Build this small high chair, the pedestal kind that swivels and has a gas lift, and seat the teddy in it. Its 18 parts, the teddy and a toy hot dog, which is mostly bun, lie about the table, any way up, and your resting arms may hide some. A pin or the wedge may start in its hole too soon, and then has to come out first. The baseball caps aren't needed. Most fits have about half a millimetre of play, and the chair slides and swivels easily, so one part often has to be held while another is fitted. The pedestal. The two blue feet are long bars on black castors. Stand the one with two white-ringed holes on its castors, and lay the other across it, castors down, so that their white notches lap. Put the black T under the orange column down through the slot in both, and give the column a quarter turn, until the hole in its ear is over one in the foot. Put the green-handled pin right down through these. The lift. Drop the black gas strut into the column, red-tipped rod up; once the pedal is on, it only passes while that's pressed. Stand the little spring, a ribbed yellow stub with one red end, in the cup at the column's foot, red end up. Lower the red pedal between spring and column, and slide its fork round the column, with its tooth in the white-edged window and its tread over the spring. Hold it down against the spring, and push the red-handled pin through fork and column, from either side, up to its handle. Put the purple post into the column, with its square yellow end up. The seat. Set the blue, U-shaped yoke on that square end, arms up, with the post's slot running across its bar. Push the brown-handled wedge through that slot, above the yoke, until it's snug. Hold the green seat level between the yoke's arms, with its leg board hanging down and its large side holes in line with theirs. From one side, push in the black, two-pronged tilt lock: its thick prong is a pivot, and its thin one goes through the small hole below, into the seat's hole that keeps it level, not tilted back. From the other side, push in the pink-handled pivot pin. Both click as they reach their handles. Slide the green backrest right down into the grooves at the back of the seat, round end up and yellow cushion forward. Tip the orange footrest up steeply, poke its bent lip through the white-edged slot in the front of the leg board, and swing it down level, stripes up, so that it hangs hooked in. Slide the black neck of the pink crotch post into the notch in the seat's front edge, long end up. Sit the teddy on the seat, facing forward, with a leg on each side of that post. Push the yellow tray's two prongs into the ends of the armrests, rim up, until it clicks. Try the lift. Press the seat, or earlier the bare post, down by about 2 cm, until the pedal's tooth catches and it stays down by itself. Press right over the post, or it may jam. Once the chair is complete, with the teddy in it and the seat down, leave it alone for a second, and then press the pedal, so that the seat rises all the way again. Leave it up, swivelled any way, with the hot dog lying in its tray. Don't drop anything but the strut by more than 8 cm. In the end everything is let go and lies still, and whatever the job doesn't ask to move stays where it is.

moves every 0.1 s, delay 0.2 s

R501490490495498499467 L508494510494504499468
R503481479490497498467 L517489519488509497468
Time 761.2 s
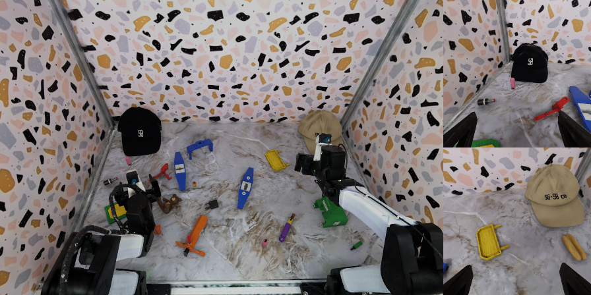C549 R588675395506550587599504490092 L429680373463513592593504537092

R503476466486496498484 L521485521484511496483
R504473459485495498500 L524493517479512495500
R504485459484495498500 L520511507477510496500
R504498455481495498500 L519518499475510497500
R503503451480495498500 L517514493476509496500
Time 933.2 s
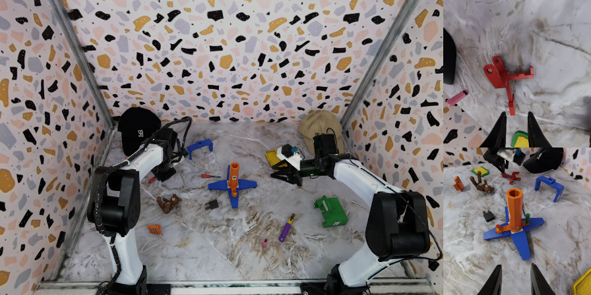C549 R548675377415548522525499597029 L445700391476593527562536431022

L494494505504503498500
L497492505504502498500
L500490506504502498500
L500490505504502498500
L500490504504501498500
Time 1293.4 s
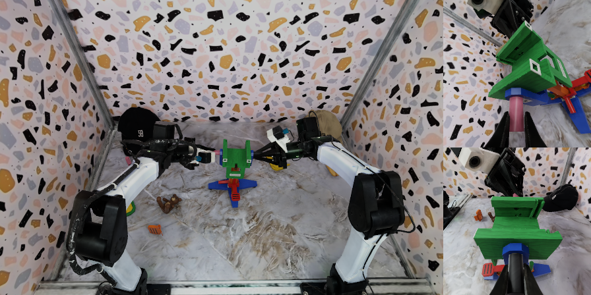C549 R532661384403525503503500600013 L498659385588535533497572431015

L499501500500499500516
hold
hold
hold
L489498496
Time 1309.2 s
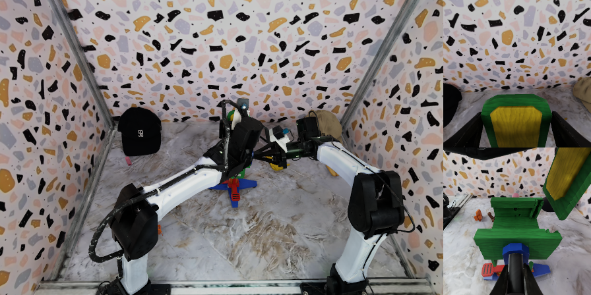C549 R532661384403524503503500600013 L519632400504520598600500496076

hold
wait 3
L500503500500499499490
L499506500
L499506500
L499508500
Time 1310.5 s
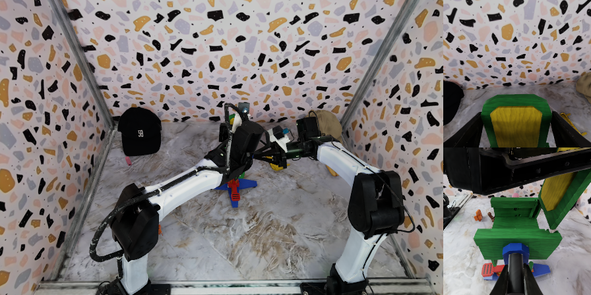C549 R532661384403524503503500600013 L518636399502522598600503497076

L500497501502499496490
L500497501502499496490
L499498501501499497490
hold
hold
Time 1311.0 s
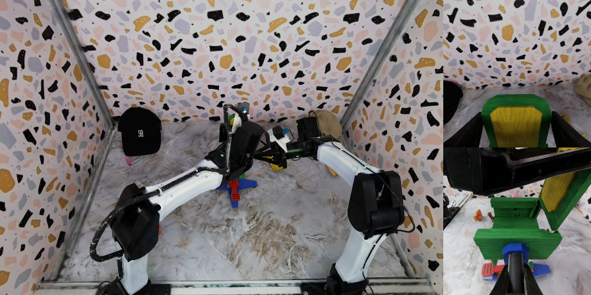C549 R532661384403524503503500600013 L518635399502521598600501497076

hold
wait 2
L500502500
L500504499501500500490
L500506499
L500507499
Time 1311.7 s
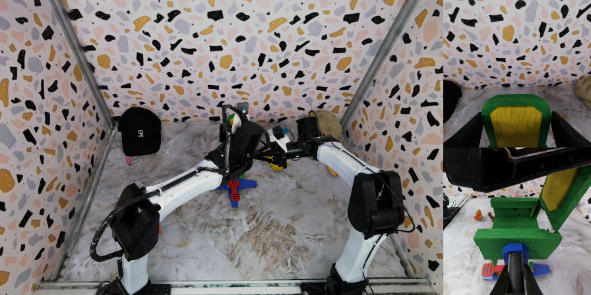C549 R532661384403524503503500600013 L518636399502520598600499498076

L500504498
L500502498
L501503498
L500504497
L501504497
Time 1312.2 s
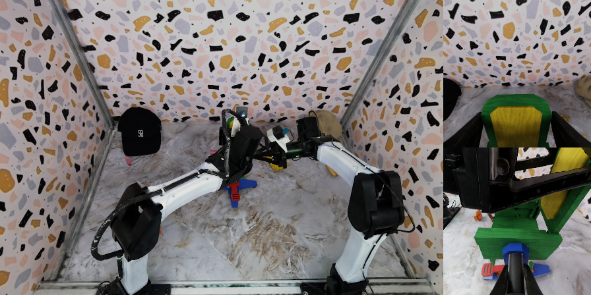C549 R532661384403524503503500600013 L518639399501519598600499499076

L501504498
L501504498
L501504498
L501504498498502502490
L501504498498502502490
L501504498498502502490
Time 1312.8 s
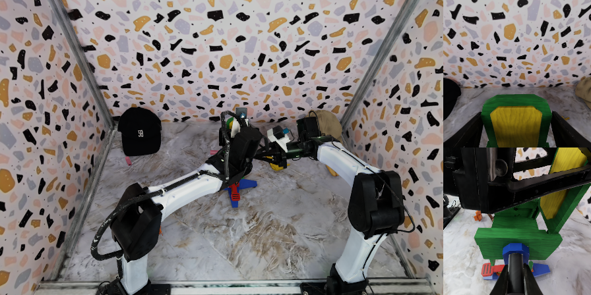C549 R532661384403524503503500600013 L518639399501518598600498499076

L501504498
L501503499
hold
hold
hold
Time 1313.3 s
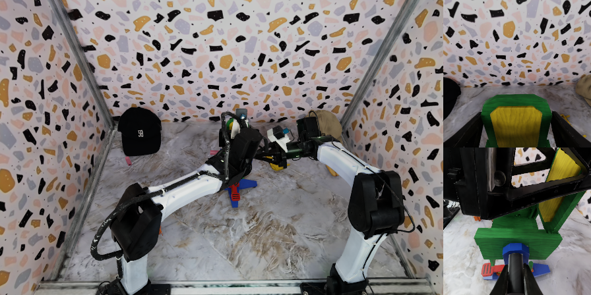C549 R532661384403524503503500600013 L518640399502520598600499498076

hold
hold
hold
L500498500
L500498500
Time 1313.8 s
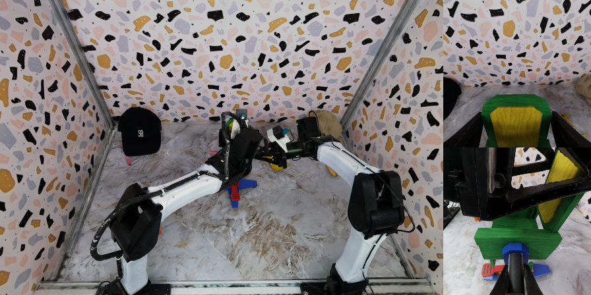C549 R532661384403524503503500600013 L518640399502520598600499498076

L500498500
L500496500
L500495501
L500495501
L500499499501498498490
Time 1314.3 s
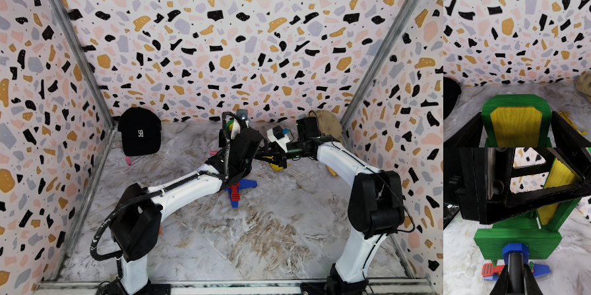C549 R532661384403524503503500600013 L518641398502521598600501497076

L499504498501498498490
L500507498
L500510497
L500513497
L500514496
L500510497
L500509497501498498490
L500509497501498498490
L500509498
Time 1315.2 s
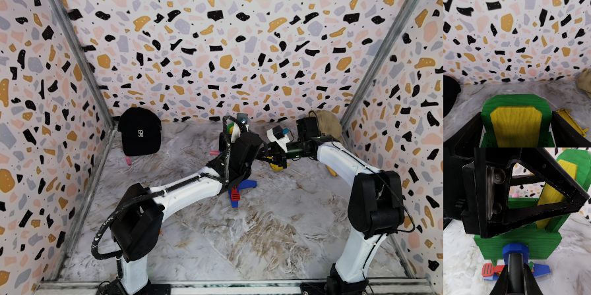C549 R532661384403524503503500600013 L518644398502522598600501497076

L500509498
L500509498
L500510498
L500509498
L501509498
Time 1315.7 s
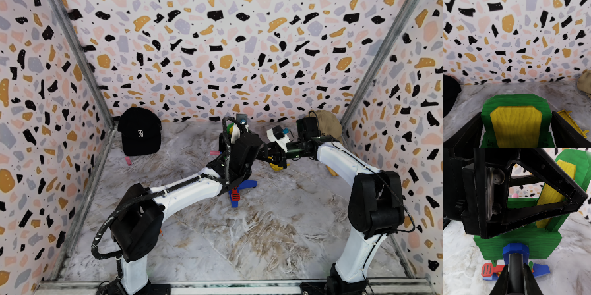C549 R532661384403524503503499600013 L518644398502521598600501498076

L501509498
L501509499
L501509499
L501509500
L502509500
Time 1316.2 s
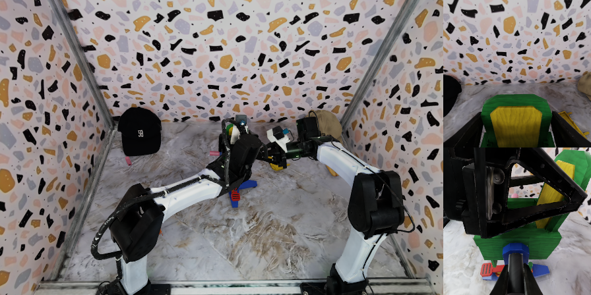C549 R532661384403524503502498600013 L518644397501519598600500499076

L502509500
L502508500
L502508500
L502507500
L502507500
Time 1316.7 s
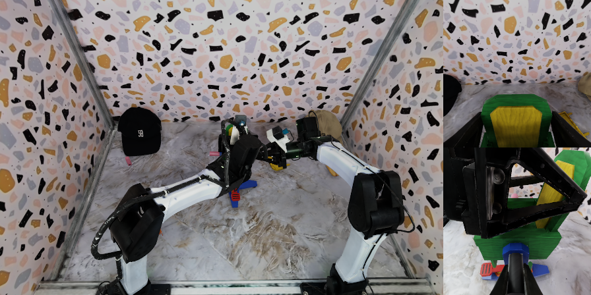C549 R532661384403525503503498600013 L517644397500519598600499500076

L502507500
L502507500
L502506500
L502506500
L502506500
L501505500
L502506500
L502505500
L502505500
L502505500
L502505500
L502505500
L502505500
L501503500
L500501500500500500490
L501501500500500500514
L501502500500500500514
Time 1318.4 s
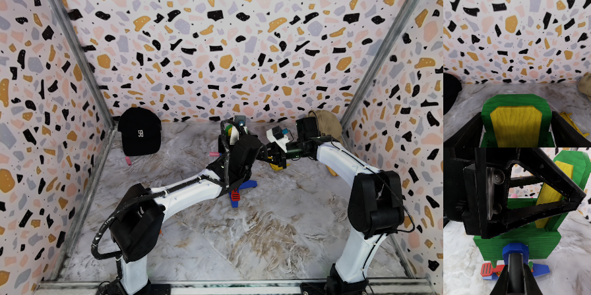C549 R532661384403525503503500600013 L517645397500520598600498501077

L501500500500501501511
R500501500504500499490 L496487503
R500501500504500499490 L495486504
R500501500504500499490 L495486504
R501501500504500499490 L496485490502500499500
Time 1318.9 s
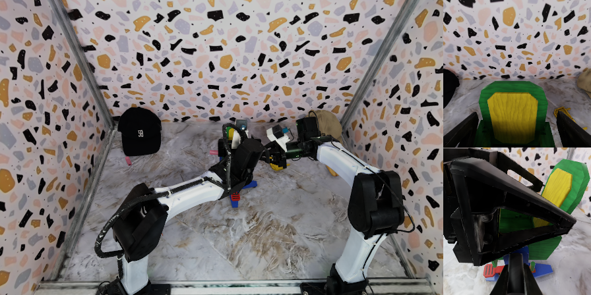C549 R532661384403524503504503600013 L519649396500522598600498500089

R501501500504500499490 L494484477501500497500
R501501499503500499490 L479485476497499494500
L463486479494497491500
L453487487492496489500
L447492493491495489500
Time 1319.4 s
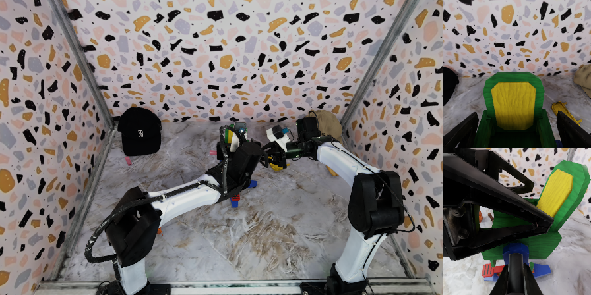C549 R532661384403524503503501600013 L516648390504526596600495498089

L448497495490494489500
L451502494489495490500
L467501494492497493500
L467502491492496492460
L464502490492496491460
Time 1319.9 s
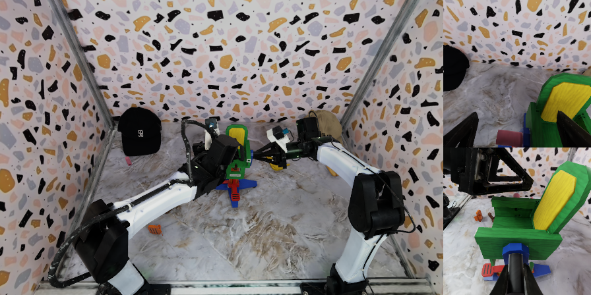C549 R532661384403524503503500600013 L497649390500539592598484507089

L455504489490494490462
L464498491494494492482
L468499488494494491491
L467504486492494491500
L462507484491493490500
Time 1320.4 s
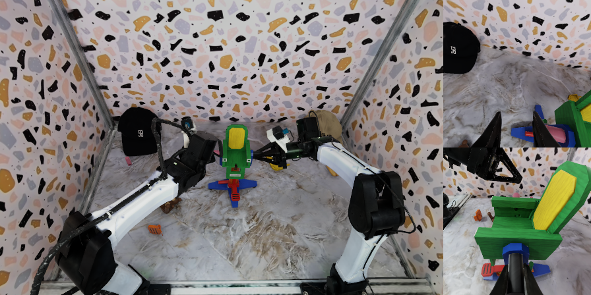C549 R532661384403525503503500600013 L484652387499551586596476516033

L457506482490491489500
L460508478489491488500
L468507479490492490500
L469510477490491489500
L469512475489490488500
